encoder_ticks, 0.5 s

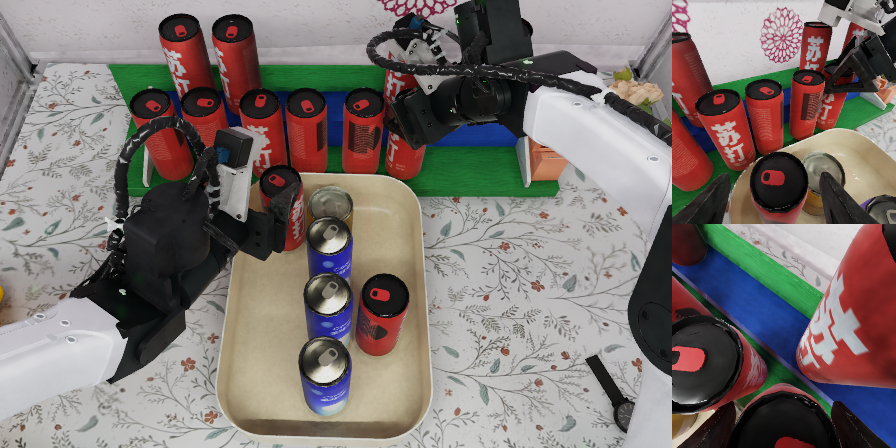R joints 17 117 98 -30 -15 -17, 507 -101 155, 53 43 -73, 64 -77 2, 67. L joints -33 83 36 32 -6 -2, 370 84 178, 86 -43 -26, -45 -89 0, 66. Camera -5 8 700, 52 -1 -86, 0 -100 1
2240,3384,3160,1707,1877,1854,67,1676,2998,2454,2409,1978,2020,66

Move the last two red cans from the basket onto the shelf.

2239,3374,3261,1548,1881,1856,66,1675,2998,2456,2405,1977,2021,66
